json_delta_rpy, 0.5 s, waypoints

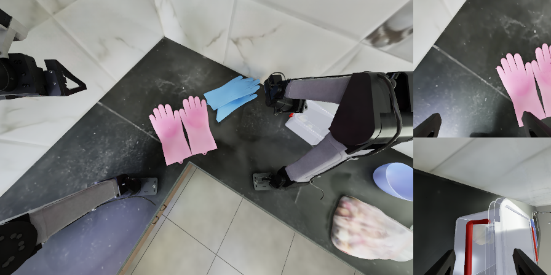R 329 -452 77, 2 -90 -43, -40 -40 82, 67. L 272 357 318, 47 0 -88, 3 -100 2, 92. Camera 55 5 566, 28 -3 -96, -4 -100 2

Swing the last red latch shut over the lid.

{"right": {"position": {"x": -7.3, "y": -1.6, "z": -19.8}, "rotation": {"roll": -5.3, "pitch": 7.9, "yaw": -2.3}, "grip": 0.71}, "left": {"position": {"x": -0.1, "y": 0.0, "z": 0.1}, "rotation": {"roll": 0.0, "pitch": 0.0, "yaw": -0.1}}}
